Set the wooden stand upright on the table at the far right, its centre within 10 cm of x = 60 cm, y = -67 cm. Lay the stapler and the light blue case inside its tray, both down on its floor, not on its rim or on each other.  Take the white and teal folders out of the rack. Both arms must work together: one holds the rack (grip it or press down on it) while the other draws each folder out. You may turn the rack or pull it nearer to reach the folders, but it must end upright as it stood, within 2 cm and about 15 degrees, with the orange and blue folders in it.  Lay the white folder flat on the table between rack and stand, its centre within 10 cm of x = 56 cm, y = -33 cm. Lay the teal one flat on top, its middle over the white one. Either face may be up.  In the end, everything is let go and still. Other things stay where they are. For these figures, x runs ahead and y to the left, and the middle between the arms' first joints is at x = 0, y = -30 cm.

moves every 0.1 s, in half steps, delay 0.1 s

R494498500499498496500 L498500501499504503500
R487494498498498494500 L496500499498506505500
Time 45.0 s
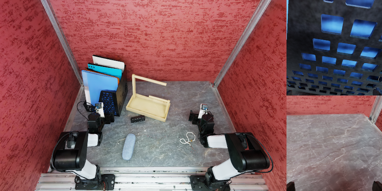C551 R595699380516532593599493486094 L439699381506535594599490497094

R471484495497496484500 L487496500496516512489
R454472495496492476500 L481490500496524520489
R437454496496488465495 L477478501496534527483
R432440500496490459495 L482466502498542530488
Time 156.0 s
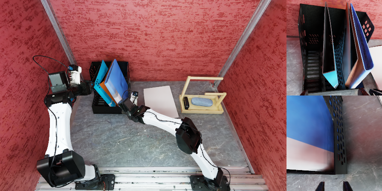C551 R477693385477564573594535499023 L427640384522551583597478488058

R498494501 L497530484484494495500
R498494501 L497528484485496494500
R498494501 L498522488488496496500
R498494501 L499516492493498498500
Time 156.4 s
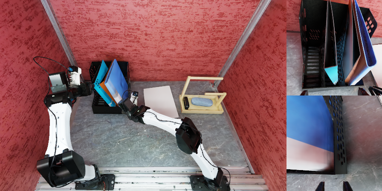C551 R477693385477564573594535499023 L426642383521555581597476491058

R498494501 L501510497
R498494501 L502506499
R498494501 L502504499
R498494501 L503504501
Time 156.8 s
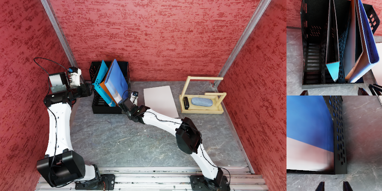C551 R477693385477564573594535499023 L426643382521556580597475493058

R498494501 L503504501
R498496501 L502504499
R498496501 L502504499
R498496501
R500496500
R500496500 L501496502
R498496501 L501496502
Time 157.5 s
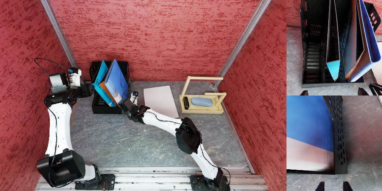C551 R477693385477564573594535499023 L426644382521557580596475493058

R498498505 L503500508
R496502508 L504506511501500497500
R491512518 L506522530501500496500
R488524527 L511536545500500494500
R486542539 L518546564500500494500
R486566545 L518546572
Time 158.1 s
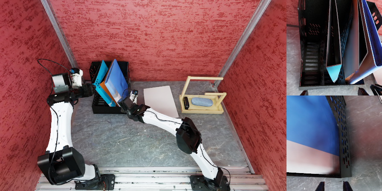C551 R475690388475561575592538500023 L427649387523558579596472493058

R490574537496496493500 L513530563
R487572536496496493500 L509520556506498500500
R486562532496494495500 L508514548506498500500
R482552534499494496500 L509512545506498500500
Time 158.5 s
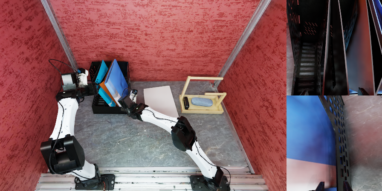C551 R475696393476562574593537499023 L430655394523558578595471493058

R491550522496496495500 L507508533
R492552520496496495500 L505504526
R493550517496496493500 L505500521
R494552515496496493500 L507502519
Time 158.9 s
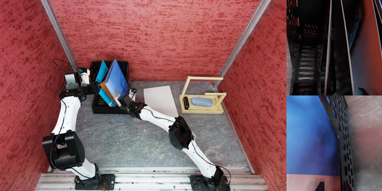C551 R472698398475561575592539499023 L430657398522557579595471494058

R496556514495496491500 L508504518
R501558510495496491500 L508504516
R499558511493496492500 L509502514
R499562511492496490500 L509502514
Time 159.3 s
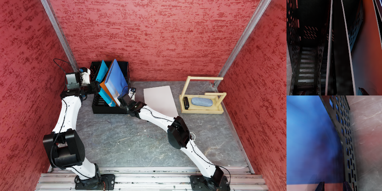C551 R472698400474560576592539500023 L430658400522557579595471494058

R499562509492496490500 L508500512503502501489
R503564503492496488500 L508500510503502501489
R508564497490496489500 L505498509503502501487
R508562497492496488500 L505498509503500501492
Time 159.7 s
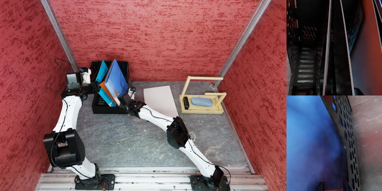C551 R471699401473559576591541500023 L431658400522556579595471494044

R508564497492496488500 L503498508502500499495
R508562497492496488500 L503500508
R508562497492498488500 L502500506
R508560497490498489500
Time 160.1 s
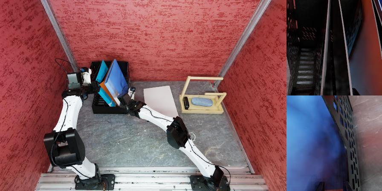C551 R471699401473559576592540501023 L431658401522556580596471493040

R509558497490498491492 L501496502
R511556494490498489492 L500496500
R512552492490500489500
R513548487490500489500
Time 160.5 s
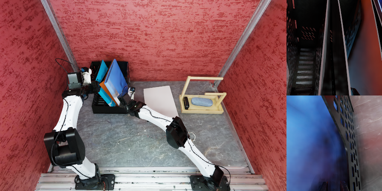C551 R470700403472558577591541502015 L431659401523556580595471493040

R513548487488500489500
R513548487488500489500
R513548487490500489486 L500496500501500502460
R513546489490500489486 L500496500501500502460
R513540489490500489500 L500496500501500502480
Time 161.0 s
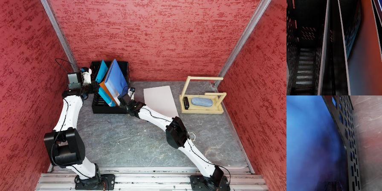C551 R470701402472559576591540502002 L431659401523556580595471494021

R515532488490500491500 L500496500500500500480
R515532488490500491500 L500496500500500500480
R513532489490500491500
R515532488490502491500
R515532488492502490500
R515532488492502490500
R515532488490502491500
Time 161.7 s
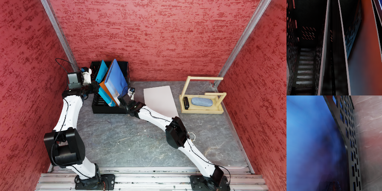C551 R469701403472558576591541503000 L431658401522556580595471494021

R515532488490502489500
R515532488490502489500
R515530488490502491500
R515530488492502490500
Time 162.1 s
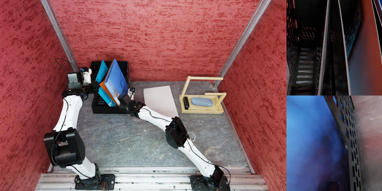C551 R469701403472559576591541503000 L431658401522556580595471494021

R515530488492502490500
R515532488492502490500
R515532488490502491500
R515532488490502491500
R515532488490502491500
R515526488490502489500
R515522488490502489500
R511510490492502490500
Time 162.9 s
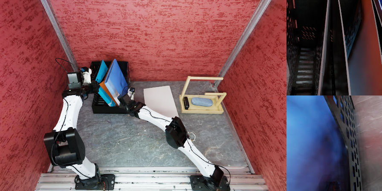C551 R469701403472559576591541502000 L431658401522556580595471494021

R509496490492502490500
R508482487493502492514
R509470482493502492506
R515466469496502495506
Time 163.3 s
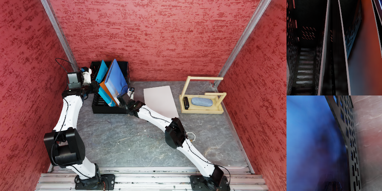C551 R470701402474562574593538501008 L431658401522556580595471494021

R516468461
R518464454499500498509
R520462453499502498508
R517462458500502500505 L496500499
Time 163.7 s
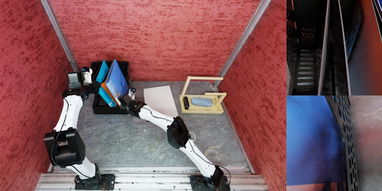C551 R472701399474563573593537501010 L432658401523556579596472492021

R515464469 L496500499
R517464475502504499519 L496500499
R515464476502504499519 L496500499
R520468472499504498511 L496500499
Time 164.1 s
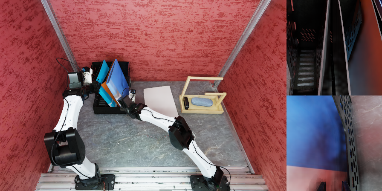C551 R473698395474562574593537502030 L432658401523556579596472492021

R516476471 L496500499
R500444483507502508500 L496500499
R502444482506502506500 L496500499
R502444482504500507500 L496500501
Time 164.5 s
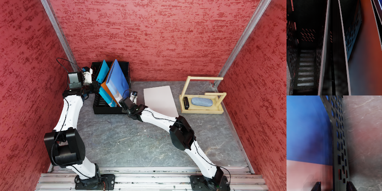C551 R476702393477565572594534499031 L432658401523556579596472492021

R499444484504500505500
R497444484504500505500 L496500499
R497444484504500505500
R497444484504500505500
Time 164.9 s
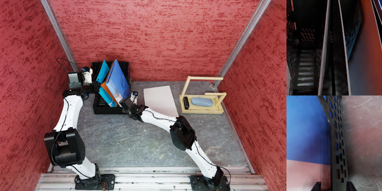C551 R477702393478565573594534499031 L432658401523556579596472492021

R495446485504498505500
R490448489507498508500
R484454495508498510500
R480456503508498512500
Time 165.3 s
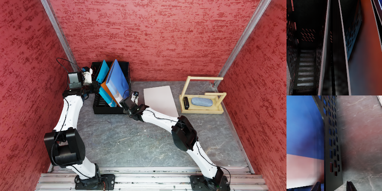C551 R479701389480568571595530498031 L432658401523556579596471492021

R481460511509500514500
R484460516511500513500
R488460519511502513500
R488460519511502513500
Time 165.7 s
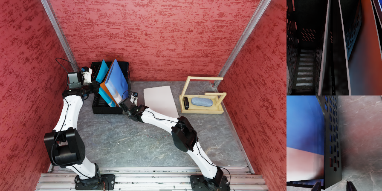C551 R478701388479568570595531499031 L432658401523556580595471493021

R491464516508502512500
R494468515507502508500
R496474512506502506500
R498486507
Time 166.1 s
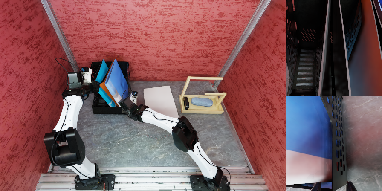C551 R476697389476565572594534500031 L432658401523556580595471493021

R501498504
R505506502
R506508500
R504508501
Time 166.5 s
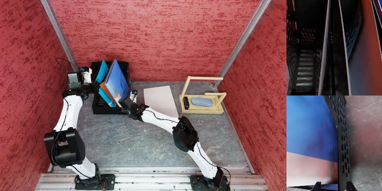C551 R475695390475563573593536501031 L432658401523556580595471493021

R504508499
R504508501
R504508499
R504508499
R502508499
R502508499
R503510501
R501514504
R499522511
R498532520
R496542531
R492552539
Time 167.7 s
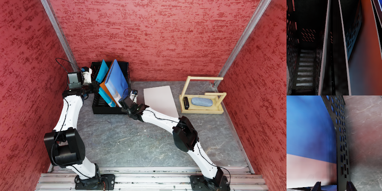C551 R476695391476563574593536500031 L432658401523556580595471493021

R491556530
R489566525494496496500
R486562522494496496500
R483556523496494495500
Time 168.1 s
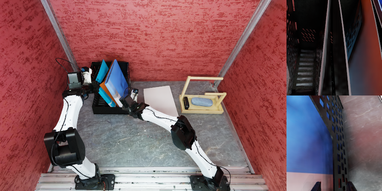C551 R476697396476562575593537498031 L432658401523556580595471493021

R488554515494494496500
R491556511494494494500
R491556511494494494500
R490556514494494494500
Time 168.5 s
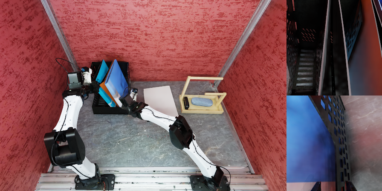C551 R475699399476561576592538499031 L432658401523556580595471493021

R491558511494494494500
R494560508491494493500
R494558506491496493500
R495556504491496493500
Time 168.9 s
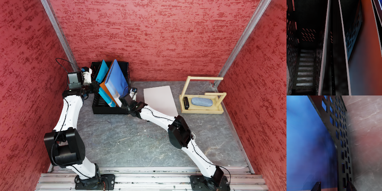C551 R474700401475560576592539499031 L432658401523556580595471493021

R496556501493494492500
R499558498491494493500
R499556498491494493500
R499556498491496493500
R500556500491496493500
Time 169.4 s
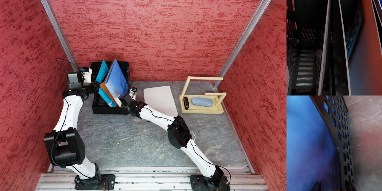C551 R473700401475560576592539499031 L432658401523556580595471493021

R499552498493496492500
R499534498494496494500
R494514496
R496504495
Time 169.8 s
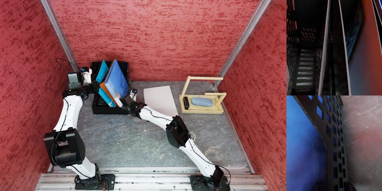C551 R474706402477563574593536499031 L431658401523556580595471493021

R496504495
R496504495
R496504495500498500470
R498504494500500500470
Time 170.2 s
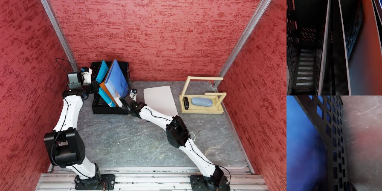C551 R474705402476563574593537499013 L431658401523556580596471493021

R502510493497500497488
R501512491496502501492
R501512491496502501492
R502512493496502501492
R502512493
R502512493
R502512493
R502512493
R502512493
R502512493
R502512493
R502512493
R502512493
R502512493
R502512493
R502512493
R502512493
R502512493 L500490500
R502512493 L500480500
R502512493 L497452499
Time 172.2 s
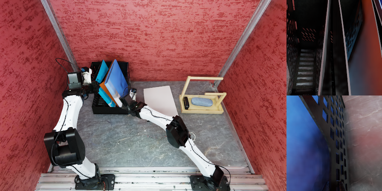C551 R474705403476562575594535501009 L431658401523556579596471493021

R502512493 L496426499
R502512493 L492396503
R502512493 L489386504
R502512493 L487398500
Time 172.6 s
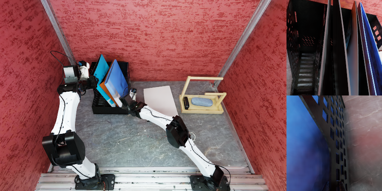C551 R474705403476562575594535501009 L431644400522554581596472493021

R502512493 L486416496491500499490
R502512493 L493458468489498498490
R502512493 L503492442489496498490
R502512493 L506518432487494498490
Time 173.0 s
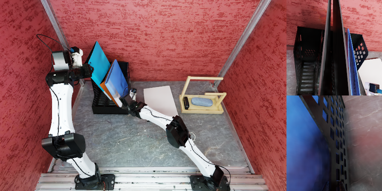C551 R474705403476562575594535501009 L430627397521553582596472493021

R502512493 L511512422491494499490
R502512493 L511496422500492500490
R500512494 L512496418502490499490
R500512494 L512496418502488499490
